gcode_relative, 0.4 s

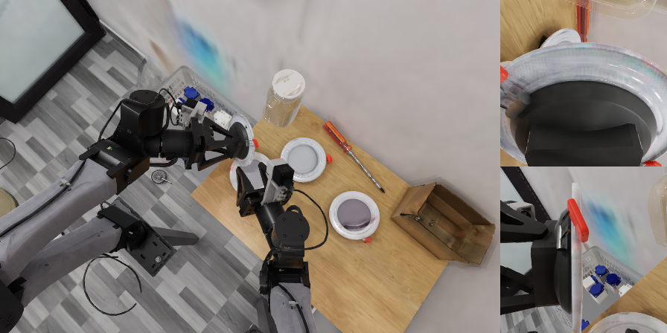R 292 96 130, 45 87 -21, 78 -50 -38, 52. L 297 164 153, 67 -64 -39, 43 -9 90, 53. Camera 174 -1 715, 20 17 -96, 65 -76 0

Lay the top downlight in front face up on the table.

T1 G91 G1 X0.0 Y-0.6 Z-3.3 A-0.4 B0.5 C0.2 S52.4
T2 G91 G1 X-1.8 Y-0.2 Z-5.7 A-0.3 B2.1 C0.1 S11.8
